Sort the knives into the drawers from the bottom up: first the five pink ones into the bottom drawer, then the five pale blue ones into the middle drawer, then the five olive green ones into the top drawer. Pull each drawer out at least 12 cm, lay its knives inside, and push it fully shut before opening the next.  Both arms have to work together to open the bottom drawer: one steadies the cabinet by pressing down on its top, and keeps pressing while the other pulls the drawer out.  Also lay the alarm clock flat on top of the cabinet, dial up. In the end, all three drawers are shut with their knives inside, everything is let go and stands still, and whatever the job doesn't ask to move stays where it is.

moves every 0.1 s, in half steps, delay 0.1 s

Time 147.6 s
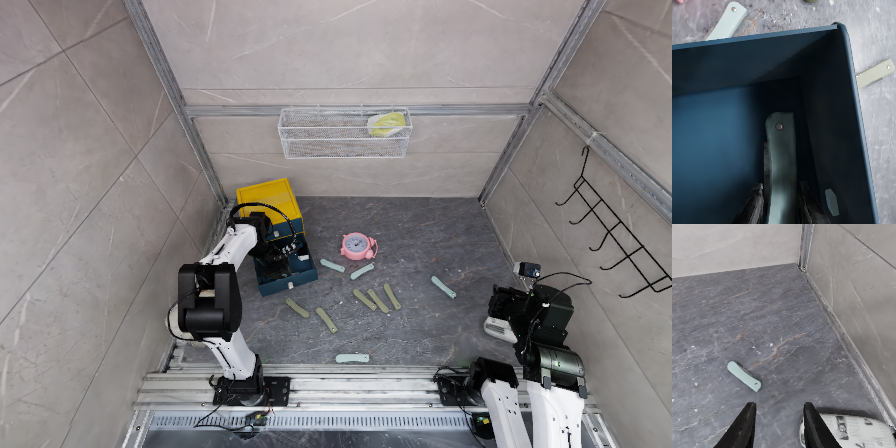C550 R609664331523550583597500474033 L462696357543590499518490402022

L504464546531500496490
L502464542528500495490
L503464533524500495490
L505470522516500496490
L506478515508500494490
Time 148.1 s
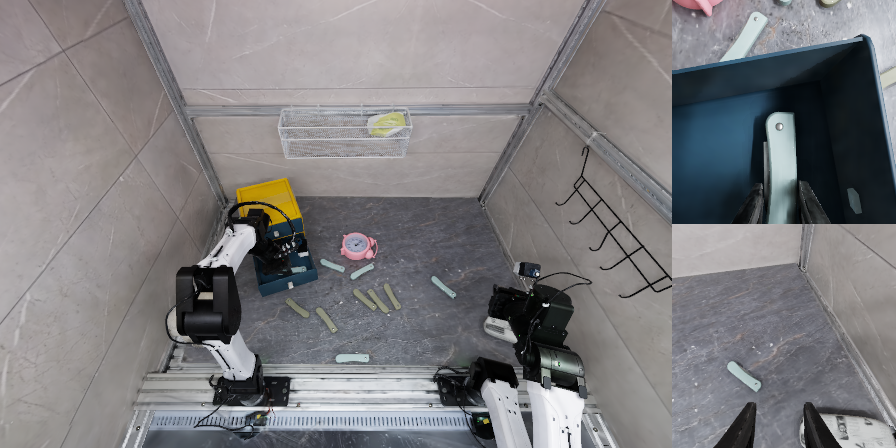C550 R609664331523550583597500474033 L462693362543590509518501402022

L506486508504502494490
L505490507
L503494503
L504498500
hold
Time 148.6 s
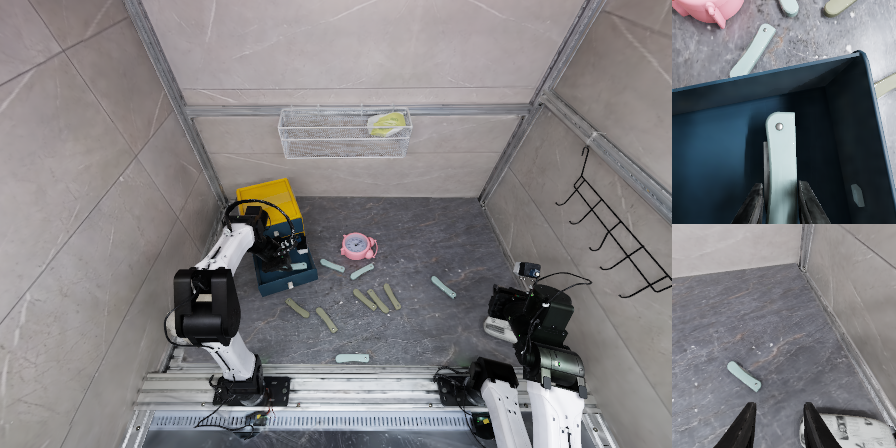C550 R609664331523550583597500474033 L462691364545589511518504402022

hold
hold
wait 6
R471500519505476496500 L499514498
R444498538510452492500 L500524500
R435522564509430485500 L499522498498500501514
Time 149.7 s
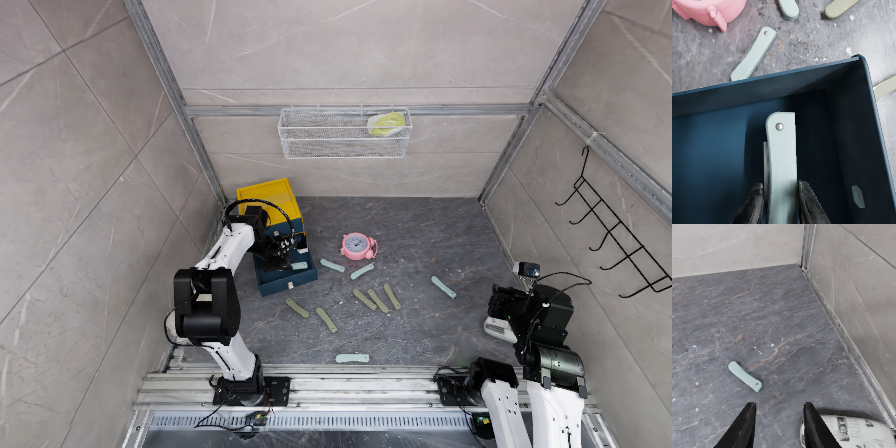C550 R608664332520549585597499477033 L463691364545588512518504402022

R436544581509418481500 L500520496498500501512
R453582591502414478500 L500494478490500502509
R465600594501412476500 L501472461483500501500
R467614587498412484505 L502432480488488498500
R463618578495412489505 L503402503500476494500
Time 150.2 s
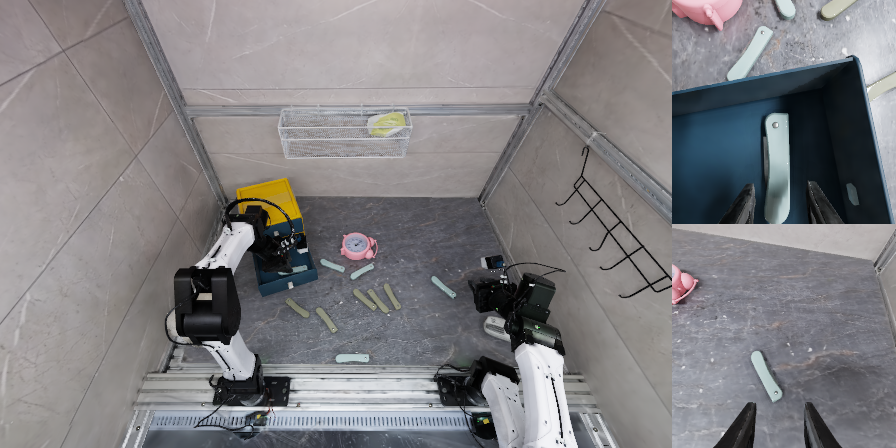C550 R601683346486557581598495521034 L463689363545589509518501402033

R461600564498424494506 L484384504512448488500
R465580551499436498500 L466380490519424483500
R474536541508454499500 L444392465522398476500
R481510538509466501500 L431414453525382470500
R482494525509478501500 L450458432522380465500
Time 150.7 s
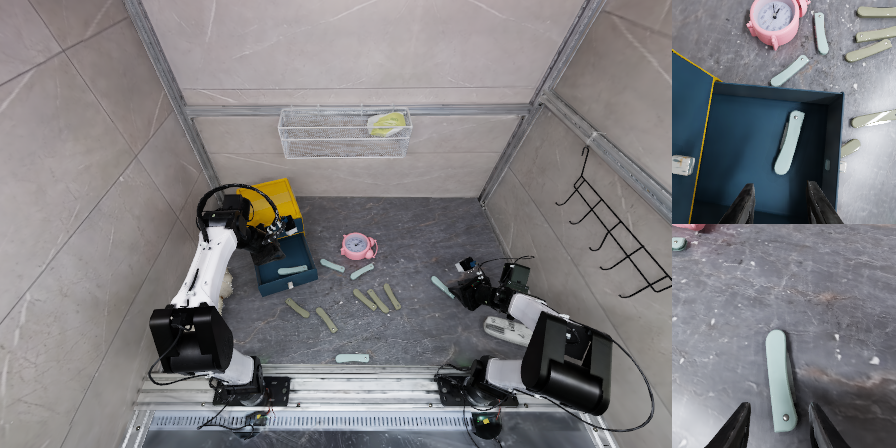C550 R598707355459568561584502554040 L457668361543583536552509415033

R484492513508484503500 L467486421523382462500
R484492502504490505500 L480504411529394464500
R485494500502492506500 L483506407536404466500
R485496500500492506500 L489496427540428471500
R485496500500492506500 L490490444539448475500
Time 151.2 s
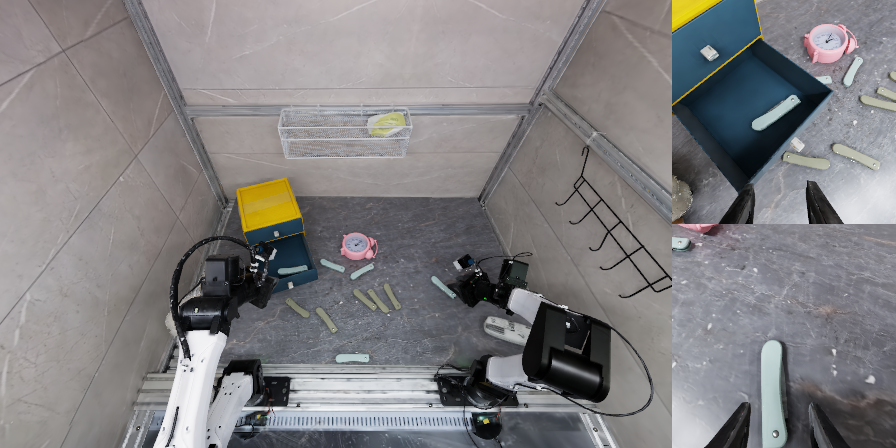C550 R597707358456566561581499559040 L457666335526563573593504463033

R487496499500494504500 L487486475529464481500
R490496498 L489492494521474487500
R494498496 L484492509514478492500
L480494515511480495500
L481492517512482497500
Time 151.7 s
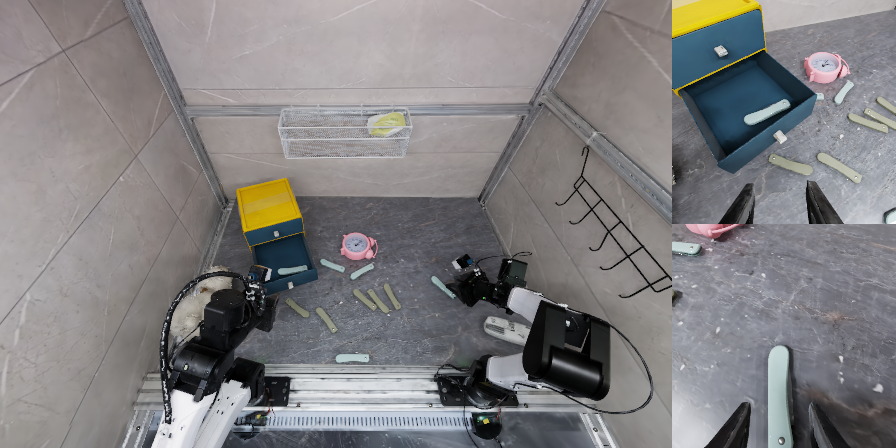C550 R595706358453565560579500561040 L459665329526554580595500469033

L483492518512484497500
L485492517512486497500
L485490517512488497500
L489490515511492500500
L494488511508494499500
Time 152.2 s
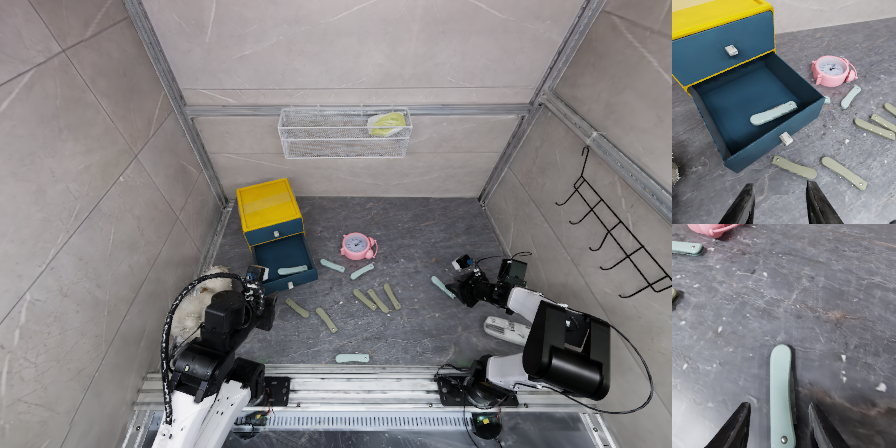C550 R595706357453565559579501561040 L457665330522552583597499474033

L497492508504496500500
L497496503
hold
hold
L503504497
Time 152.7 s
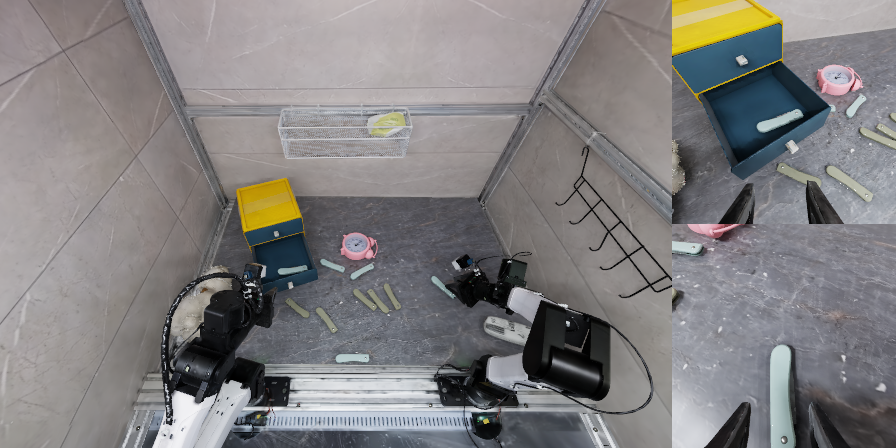C550 R595706357453565560579501561040 L456664331520549585597500477033

L503504497
L501504497
L501502497
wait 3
R505500522507502497500
R507502543515504494500
R495526545511502495500
R485554541504502498500
R479568524494502502500
R482570509491502504500
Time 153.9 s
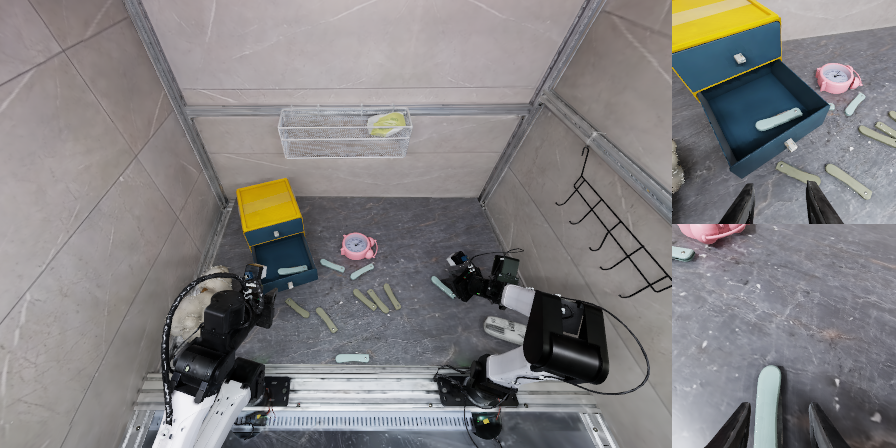C550 R593709364453563562577496563040 L456664331520550584597500477033

R489554500493504503500
R494542496492504501500
R497530493494504500500
R499526492494504500500
R500524489492504501500
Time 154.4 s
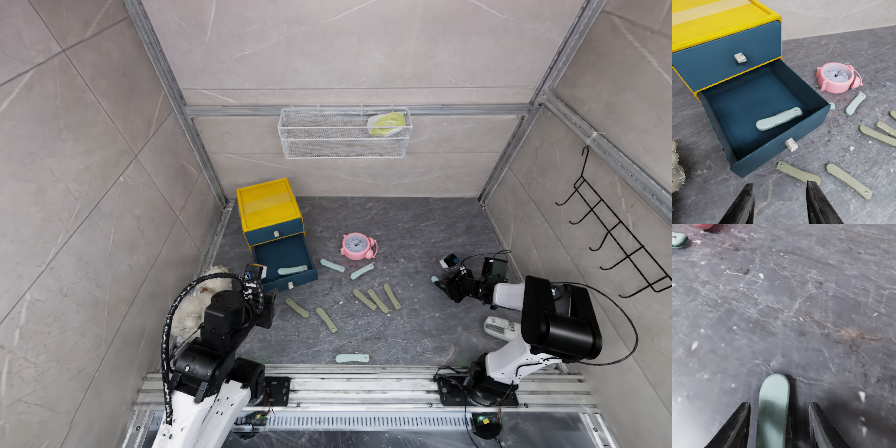C550 R590715365451563560577498564040 L456664331520550584597500477033

R499526487492504501500
R501526487492504501500
R501526487492504501500
R501522487492504501500
R501512493
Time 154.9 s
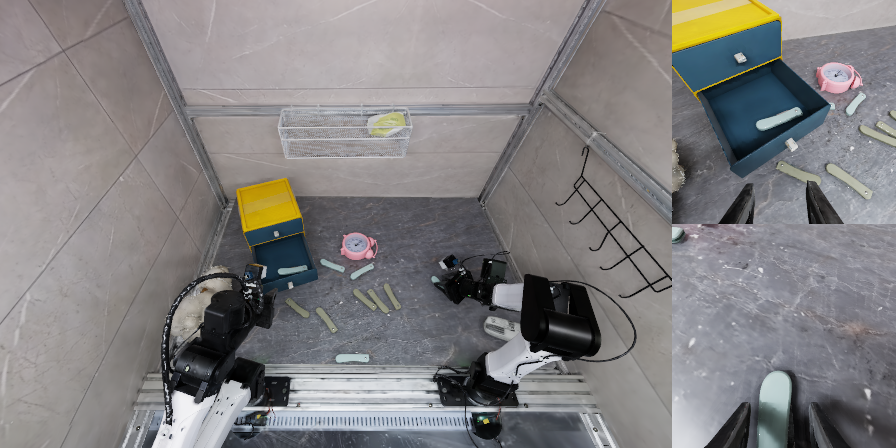C550 R590717364452564559577499564040 L456664331520550584597500477033

R502504499
hold
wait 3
R499502498
R499506498
R499506498500500500470
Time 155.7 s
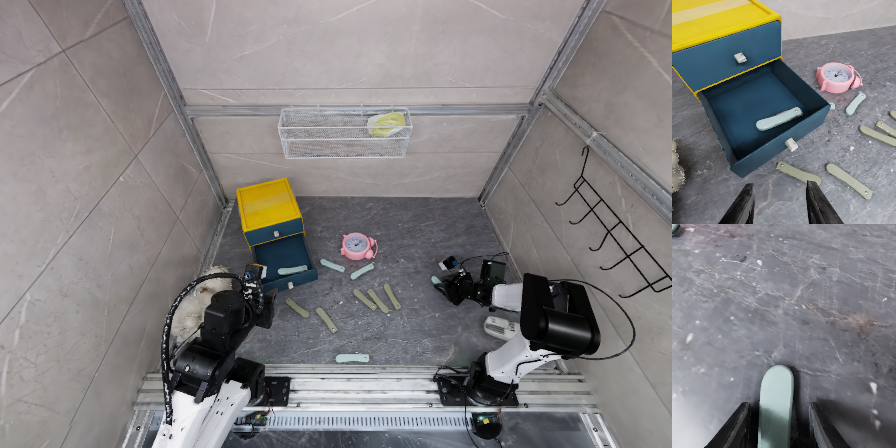C550 R590718364452565559578500563040 L456664331520550584597500477033

R500504500500500500470
R499504498500500500484
R499504498498500501488
R498504496498500501488
R498504496498500501488
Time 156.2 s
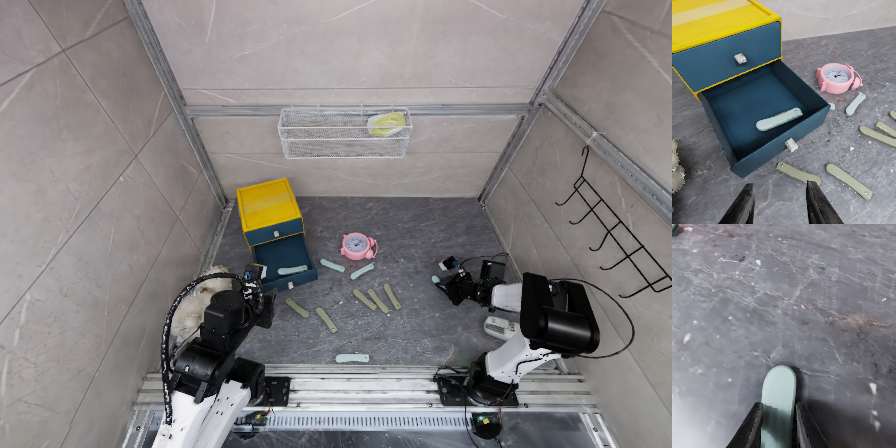C550 R590718364453565560578500562023 L456664331520550584597500477033

R498504496
R498504496
R498504496
R498504496
R498504496
R498504496
R498502496
R498502496
R498504496
R493488479486500504490
R488474462475500508490
R497438471480504504490
R506406493489510500490
R491382515502508495490
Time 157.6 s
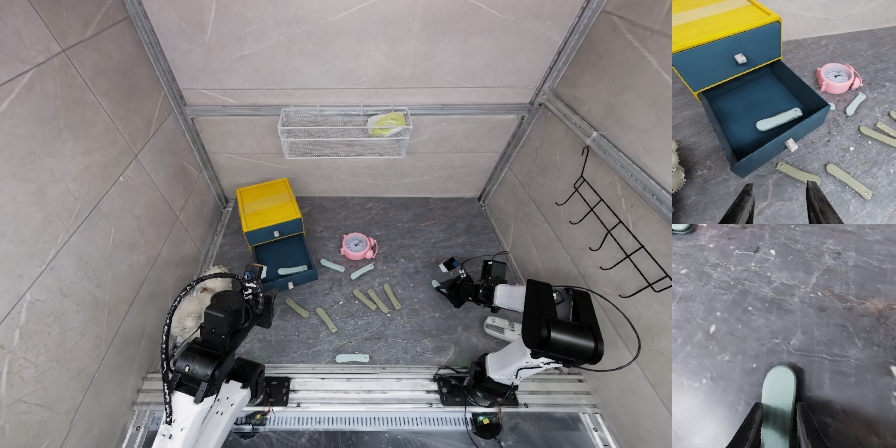C550 R589716359451569553579508561023 L456664331520550585597500477033

R467376525508504492490
R419388514506494493490
R390398511504486494490
R369400509506480493490
R366396512508480494490
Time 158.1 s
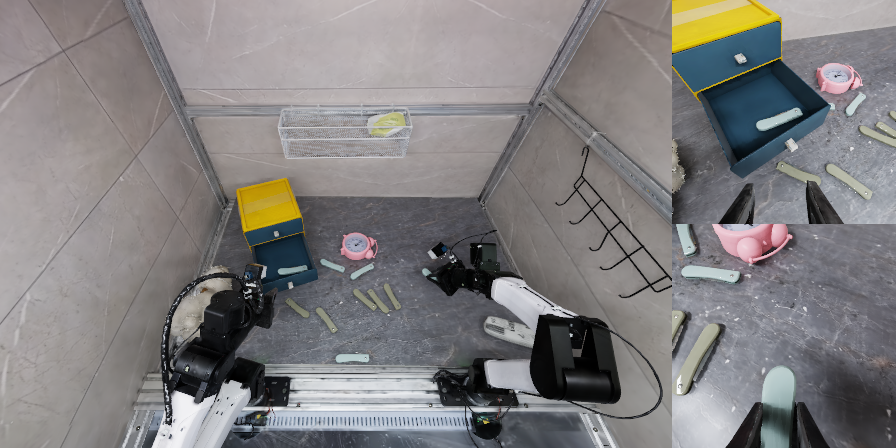C550 R571697360449572548572504570023 L456664331520550584597500477033

R362394512511480495490
R358394511514480496490
R352402507512480497490
R349412506510480498490
R347416503510480498490
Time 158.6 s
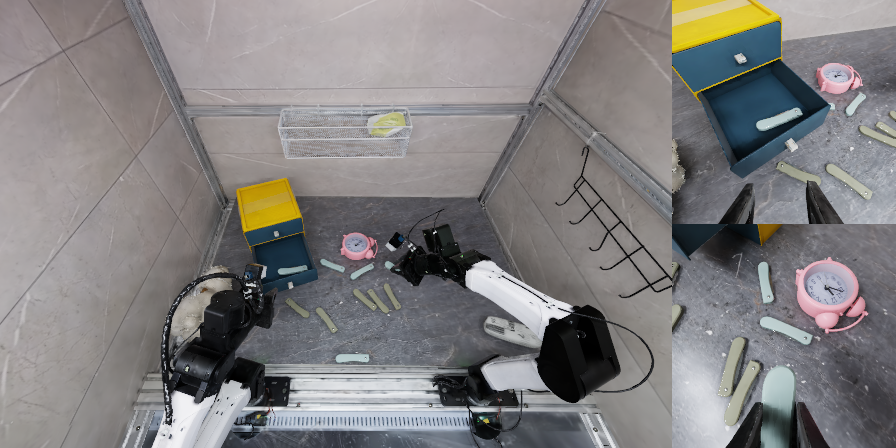C550 R538683359442573537553500585023 L456664331520550584597500477033

R346414503511480500490
R342416500513480501490
R339418497513480501490
R334424491514478503490
R327428485516476502490
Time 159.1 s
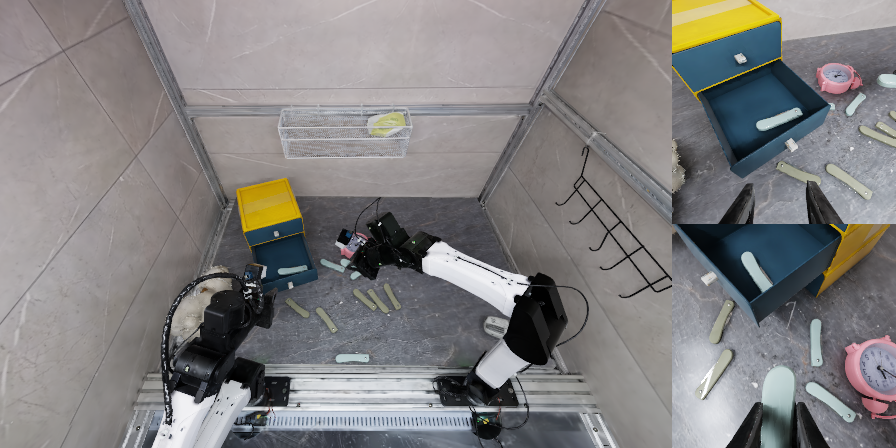C550 R503673355438574526535496594023 L456664331520550584597500477033

R320434490520474507490
R317436498524474512490
R325456527532474519490
R331472552540476524490
R352504583544480527490
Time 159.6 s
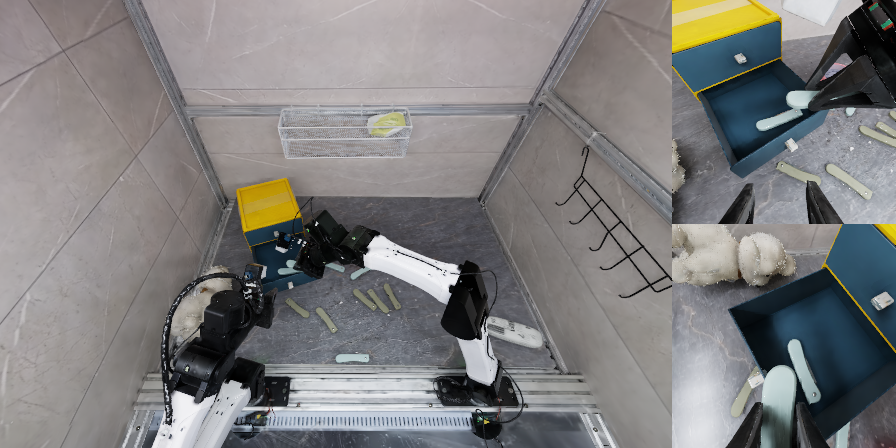C550 R465671354431570520516488598023 L456664331520550584597500477033

R364520600546482533490
R389512604543488536490
R406492602543492541490
R443490576533494534490
R472508548523496523490
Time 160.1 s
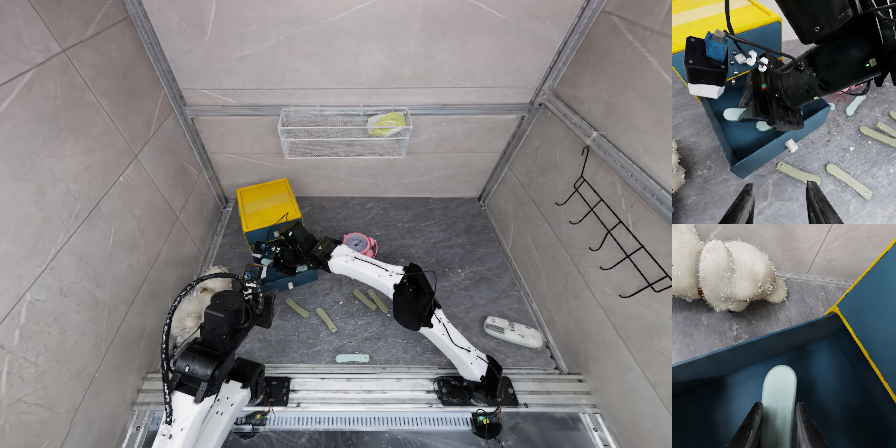C550 R446687368423559525511474596023 L456664331520550584597500477033

R490534524513496510490
R501558508506498498490
R506556504501498493490
R508548503501498491490
R509538505503500492490
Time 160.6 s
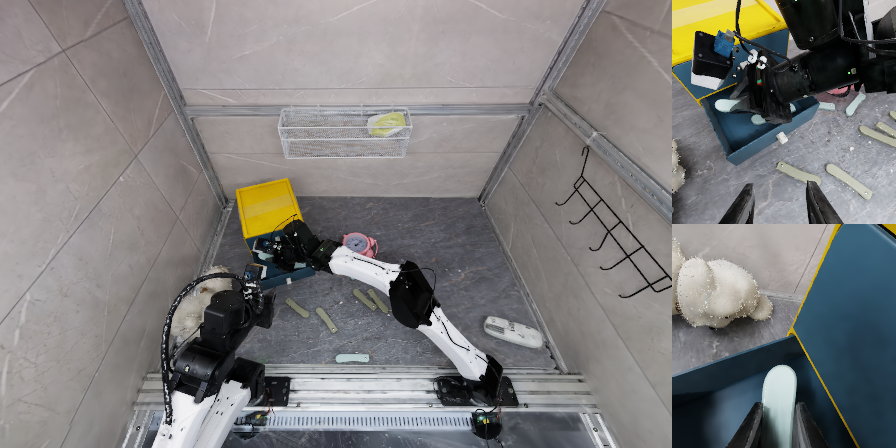C550 R444688372418550526512471595023 L456664331520550584597500477033

R508536508503500492490
R509536507503500492490
R509536507502500490490
R509536507502500490490
R509536507502500490490
R509536507502500490490
R509536507502500490490
R509536505502500490490
R509534505502500490490
R509536505502500490490
R506522504502500490490
R503510503502500490490
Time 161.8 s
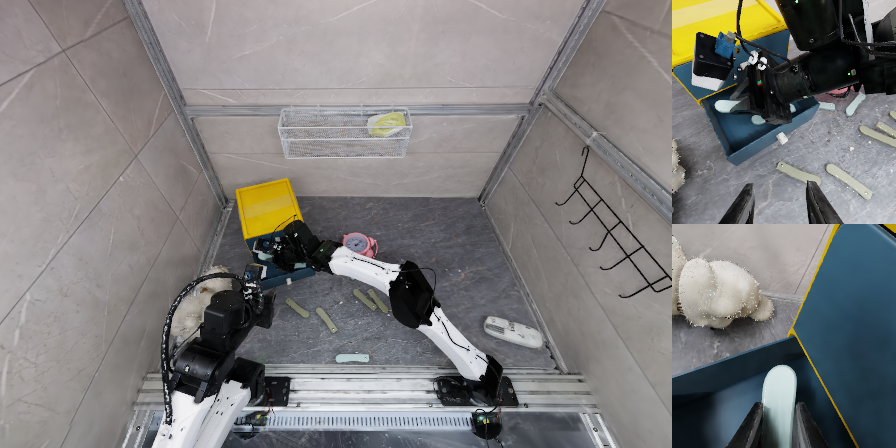C550 R443688372417550526512471595023 L456664331520550584597500477033

R503502503502500490490
R501496502502502490490
R504502500501502491490
R508510499498500490490
R508496499500500494490
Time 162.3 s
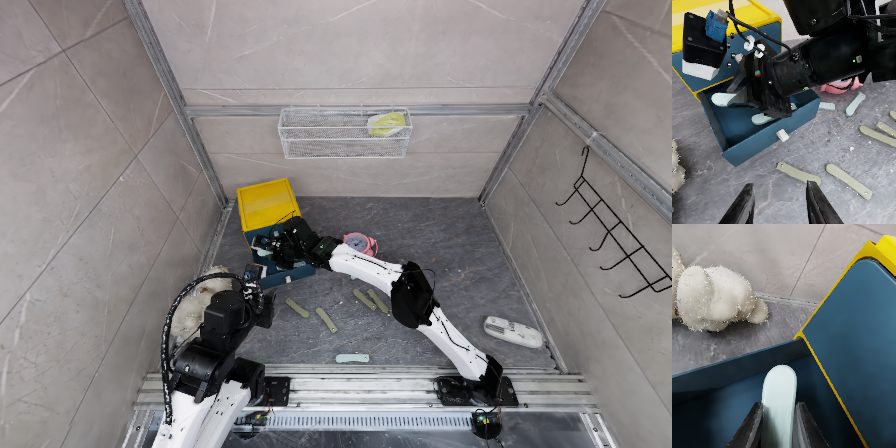C550 R444684372418551528513469594023 L456664331520550584597500477033

R512486502
R513474505
R515462509
R517450510
R514432512506500504490
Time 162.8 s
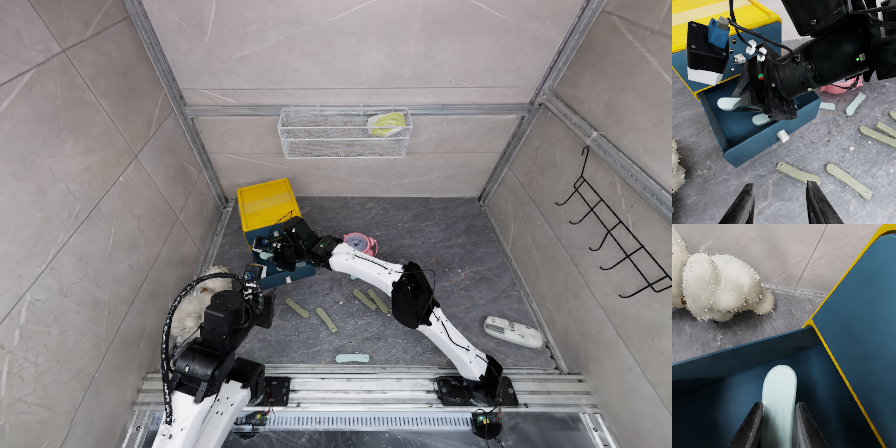C550 R446686371421556525510471595023 L456664331520550584597500477033

R505426513508500510490
R501422517510500513490
R497426519511500515490
R497424519511500515490
R495424519511500517490
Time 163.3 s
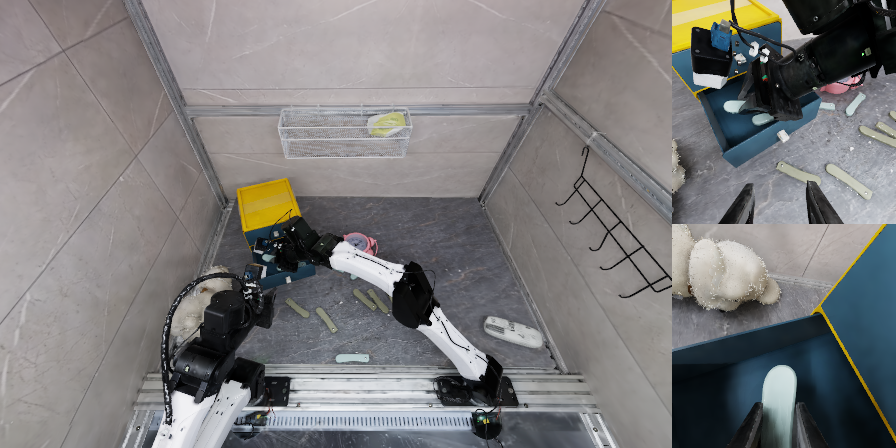C550 R448687370424560524509473596023 L456664331520550584597500477033

R492426518511500517490
R493436516511500515490
R493448509507500512490
R494462502506500508490
R496472500503498507490
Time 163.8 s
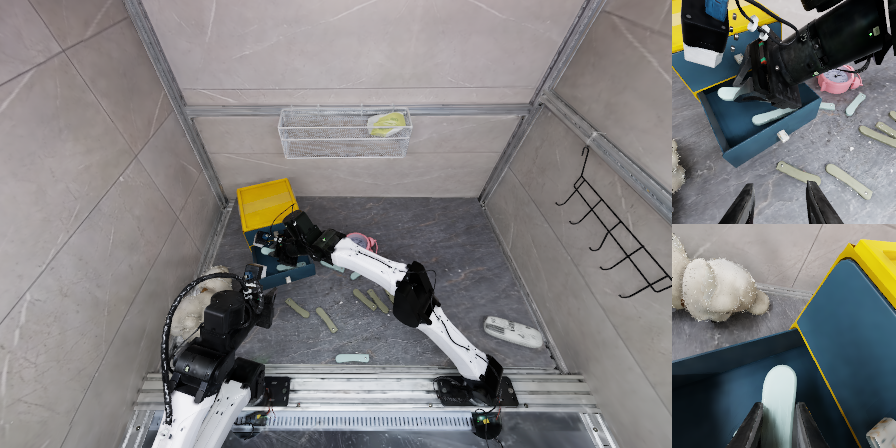C550 R447680373421555527511470595023 L456664331520550584597500477033

R497482497
R498484496
R501488497
R502490499
R504492498
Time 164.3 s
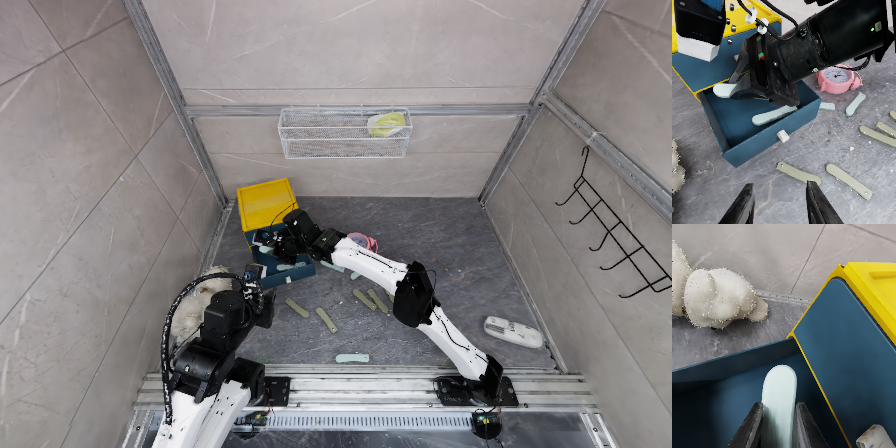C550 R446679372420553526510469595023 L456664331520550584597500477033

R504492498
R504494498
hold
R502506499
R500510500
R500510500
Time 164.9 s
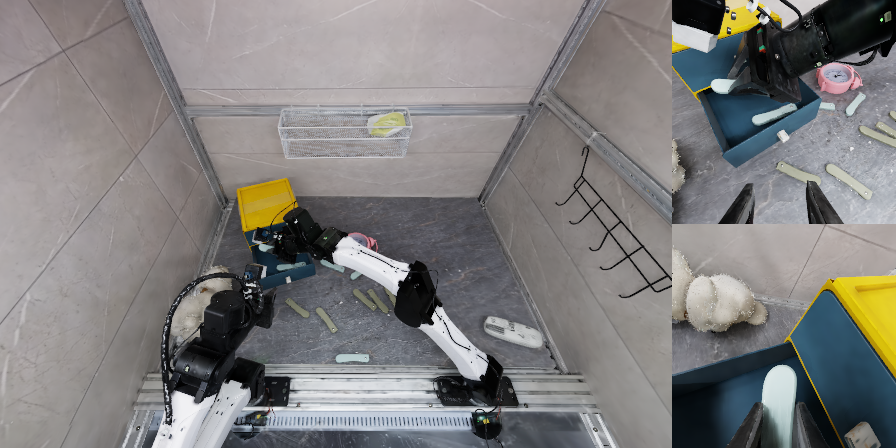C550 R446676372419552527511469594023 L456664331520550584597500477033

R500510500
R500510500
R508476494
R517442489
R547416483496506502490
R574394480493514505490
R603408451486522508490
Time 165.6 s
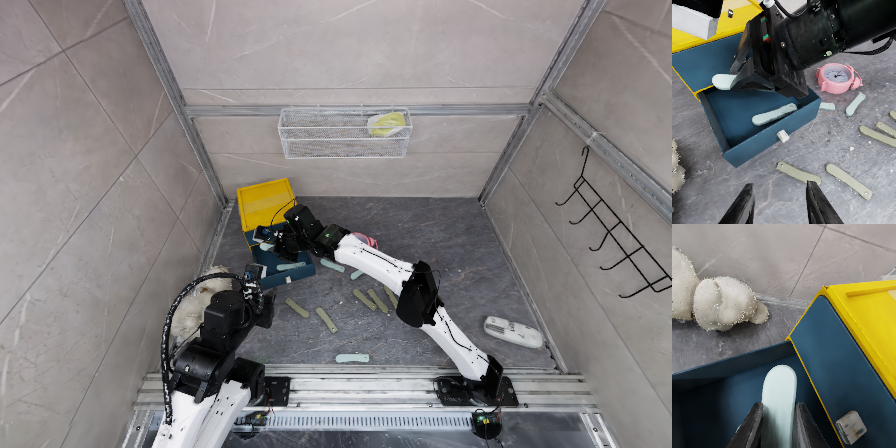C550 R452671369421555526511471595023 L456664331520550584597500477033

R611418433484526513490
R614486420479530513490
R605538424479532513490
R595598441479532511490
R581626456479532511490
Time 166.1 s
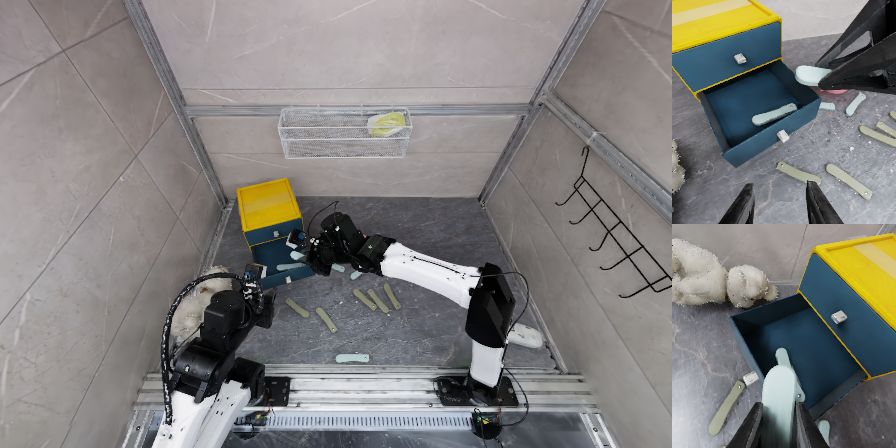C550 R480670352424558531526484595023 L456664331520550584597500477033

R570628482481532512490
R563616500485534515490
R554604515491532515490
R550604521493530514490
R533600523495522509490
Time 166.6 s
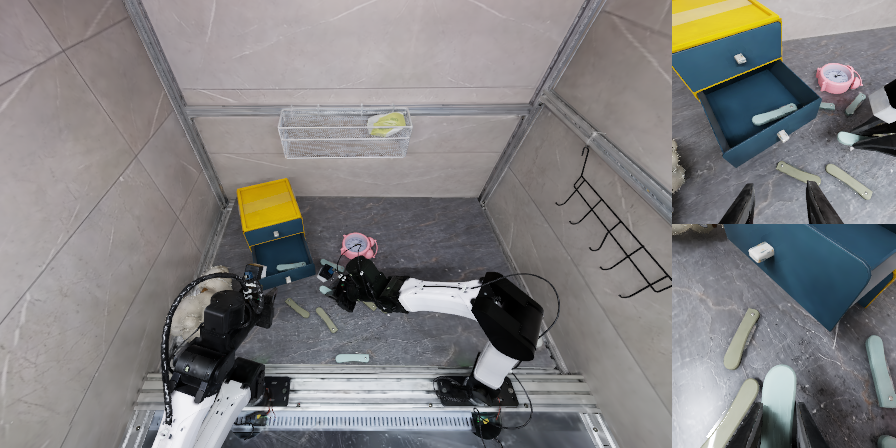C550 R497701345430563533541497591023 L456664331520550584597500477033

R519608516496516502490
R508598510495510498490
R510582502493506494490
R504548505497506497490
R500526506
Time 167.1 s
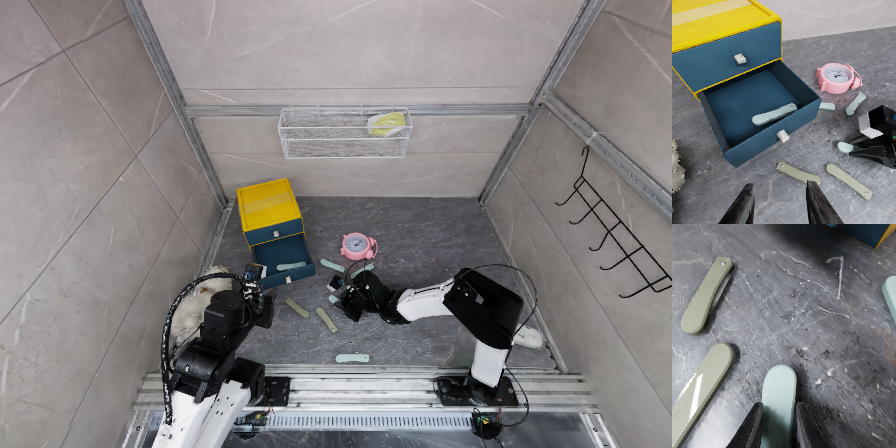C550 R500715346433565535545499589023 L456664331520550584597500477033

R502522506
R506528504497506497490
R507530501496506495490
R509532501496504495490
R509528501495504493490
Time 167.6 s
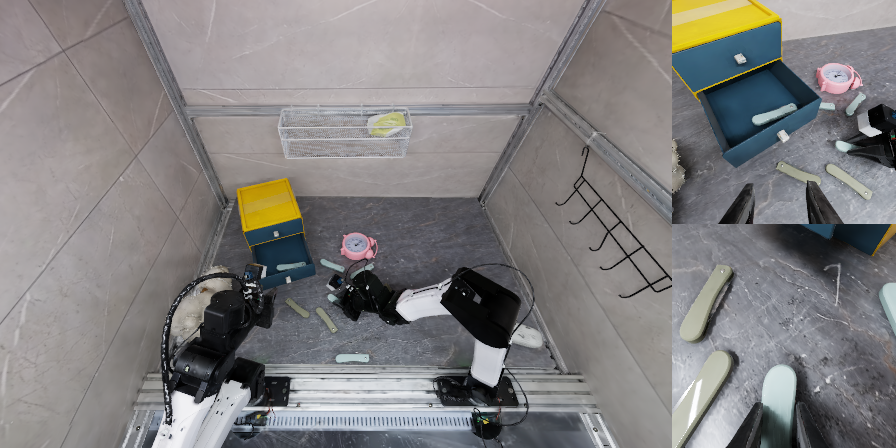C550 R500716346432564535546500589023 L456664331520550584597500477033

R506518500498502494490
R503508503
hold
hold
hold
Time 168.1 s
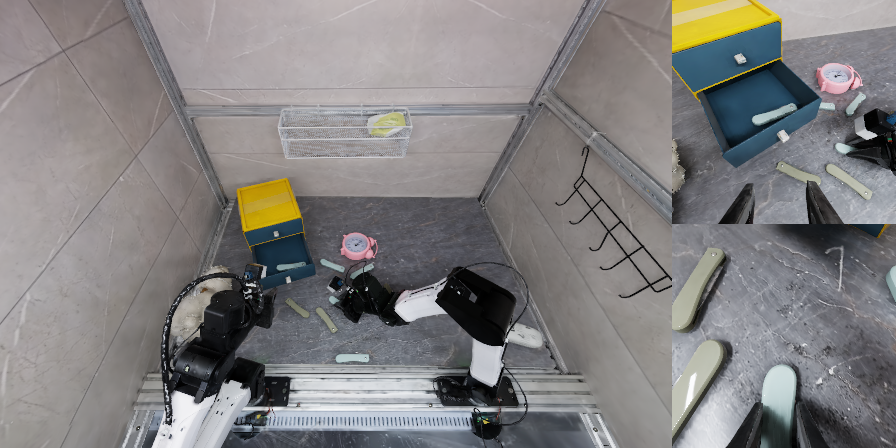C550 R501718346433566535547500588023 L456664331520550584597500477033

hold
hold
R500498500500500500514 L473490513506476498500
R500498500500500500511 L445482525508454494500
R510482492495500493508 L434492538515432489500
R519466483489500485500 L430506544520420485500
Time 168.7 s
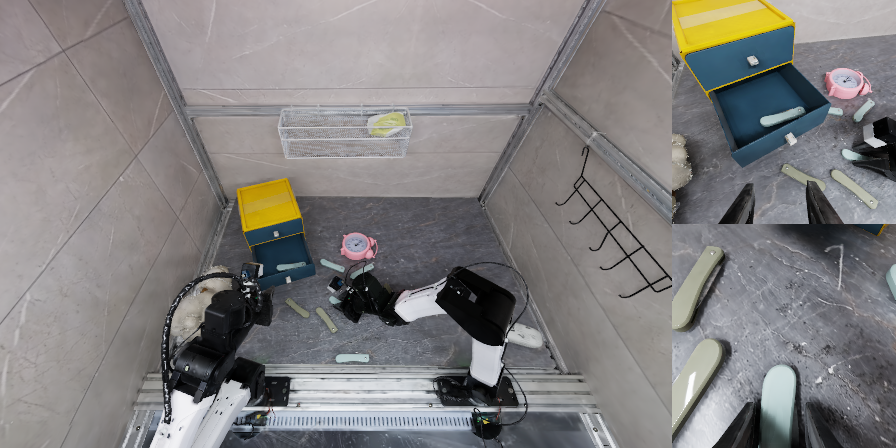C550 R501718346434566535547500588034 L453663333512548587599499487033

R527434487490506487500 L478534546521426478500
R531402491495510493500 L508558546520428475500
R569400482495520493500 L544580538515440485500
R610416468491530489500 L554592532513444495500
R652442454485536485500 L534578525512450504508
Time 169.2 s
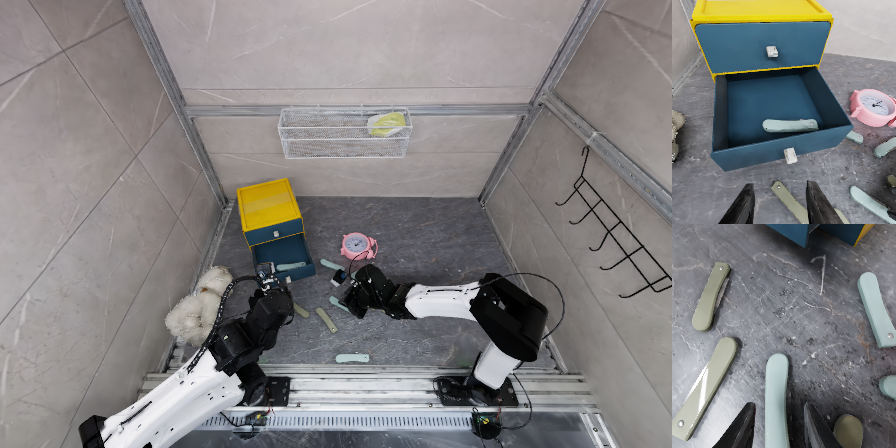C550 R507705344439570537552500586034 L461675340491546589599494514033

R679468446481540480500 L517562521511454506508
R690480445478544479500 L497534514513464505505
R690482445478546479500 L491512510512476504500
R690482447481548480500 L492492508512486502500
R690484447482550482500 L489484505510490502500
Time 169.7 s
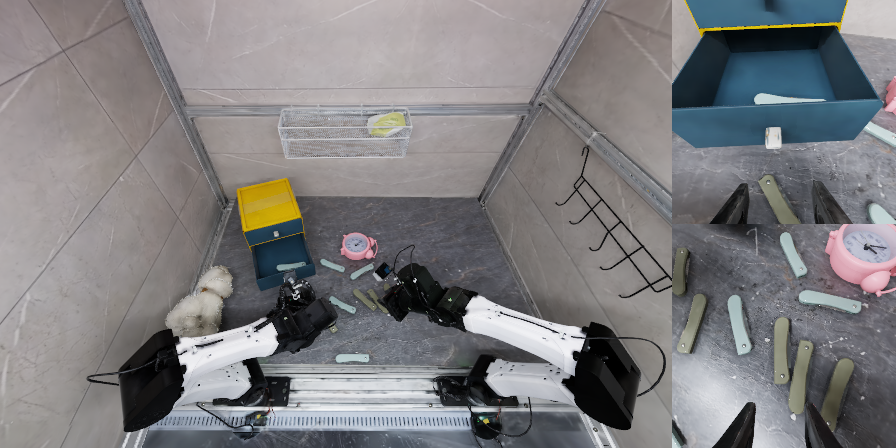C550 R542690337456576548575502566034 L467689344471545584595501532041

R683484446485550485500 L487486501508492503500
R674484443486550486500 L485490500505494507500
R647482452492546490500 L484492498504494509500
R625478463496542495500 L484494498504496509500
R588478477500530496500 L486496497501496508500
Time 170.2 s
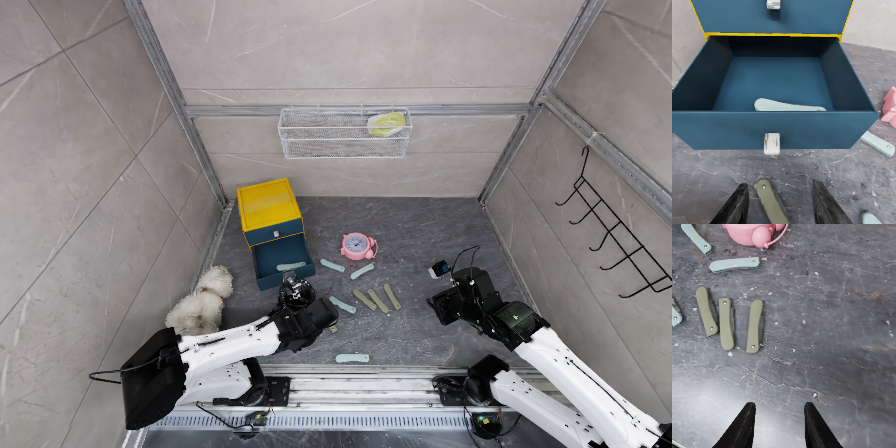C550 R572684332476578558593501538034 L467688344470544585594499534041

R559476486504520498500 L488498498500498506500
R525486487501506497500 L492500497
R507490491 L495500498
R497488493504494500500
R496486495504494500500
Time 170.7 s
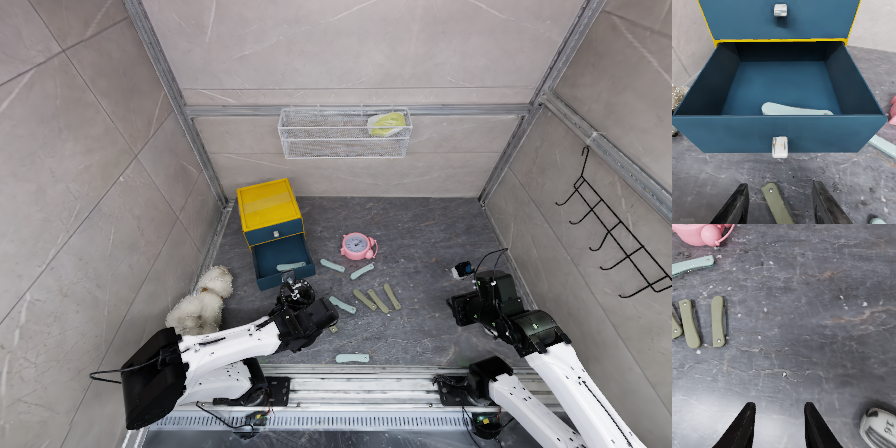C550 R583682330486578561597499523034 L465687344467542585593501536041

R497486497504494500500
R497486497504496500500
R497488497505496502500
R497492499
R497496499
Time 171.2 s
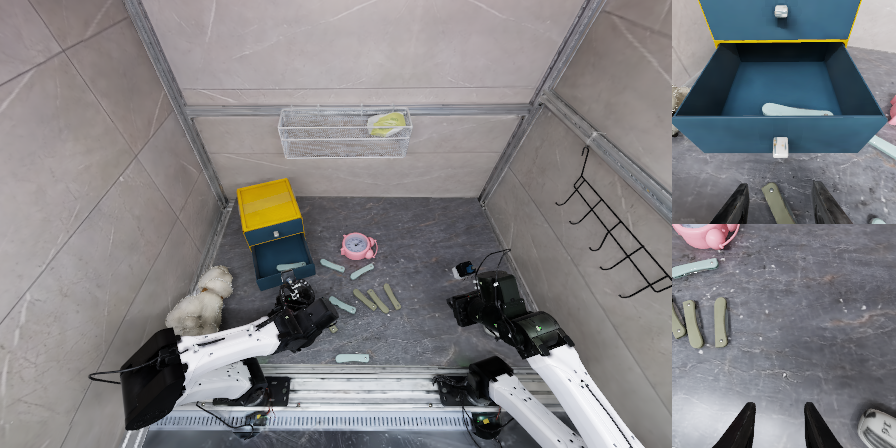C550 R582680330485577562597499525034 L465687344467542585593501536041

hold
hold
hold
L515500515501506497500
L528498532504512494500
L516510543504510494500
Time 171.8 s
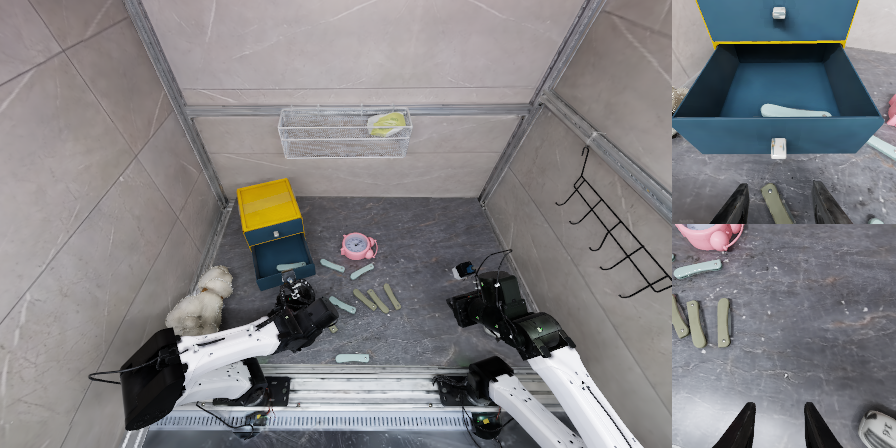C550 R582680330484577562597499526034 L466686345469541586594500534041

L496524549501506497500
L486532545498502501500
L488532540496502502500
L497524529
L499520520497504499500
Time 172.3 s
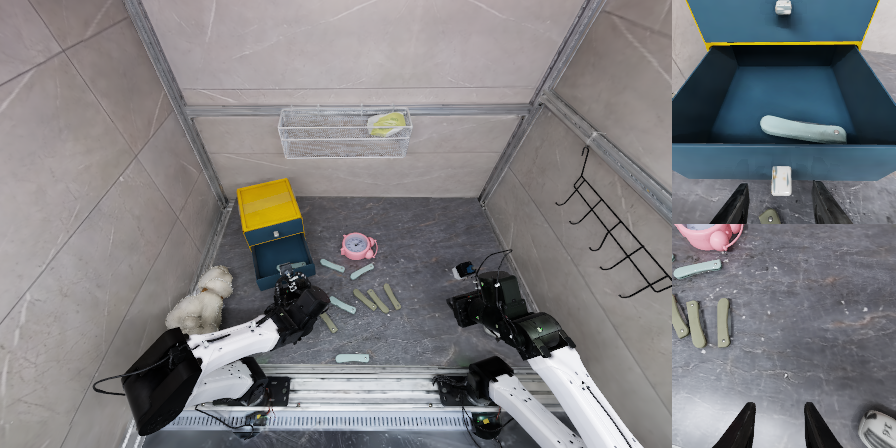C550 R582680330484577562597499526034 L461691352465541584593502537041

L505512513497506499487
L508510508497504497487
L507510506497504497471
L506510504497504497478
L506510504497504497490
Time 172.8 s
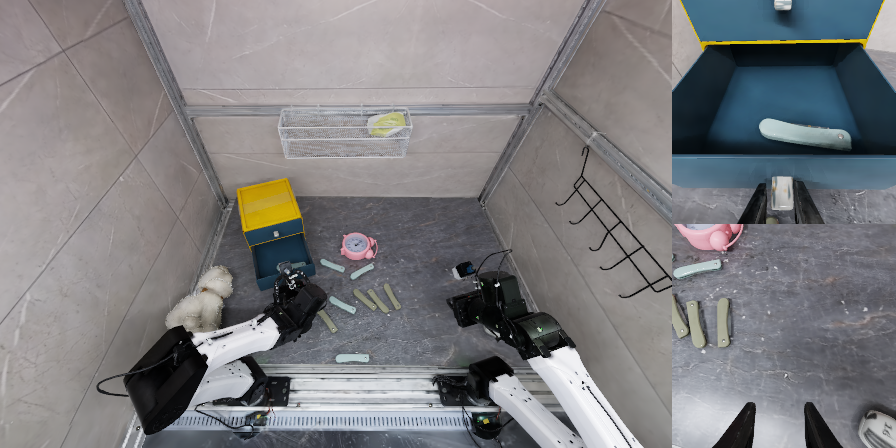C550 R582680330484577562597499526034 L461692353466541585593502536014

L505510502497504499494
L500512494497500499494
L495514483496496500494
L502514473497498499490
L508512466
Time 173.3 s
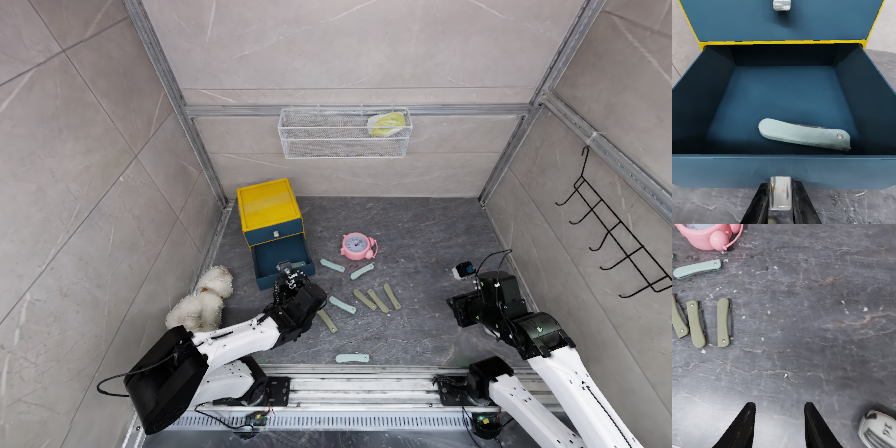C550 R582680330484577562597499526034 L461692354466541585593502536014

L509510468497500499490
L512508476497502499490
L507506484
L506506489
L505506491
